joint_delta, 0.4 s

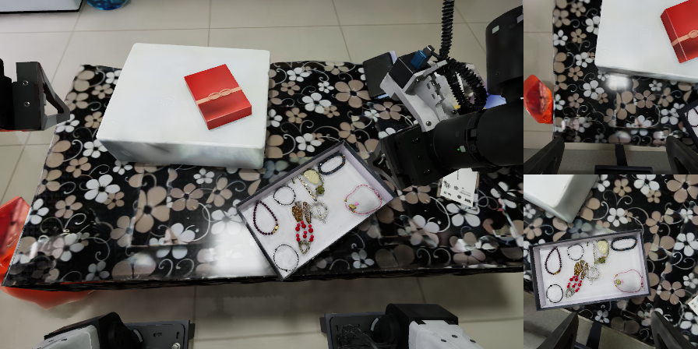R joints -3 65 71 -71 -12 -23, 249 -206 237, 42 19 -89, 40 -92 -1, 65. L joints 14 77 98 -84 6 10, 273 280 313, 45 1 -89, 4 -100 1, 94. Camera 52 0 566, 46 -3 -89, -4 -100 2

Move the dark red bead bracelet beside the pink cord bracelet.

R575460389587449424486
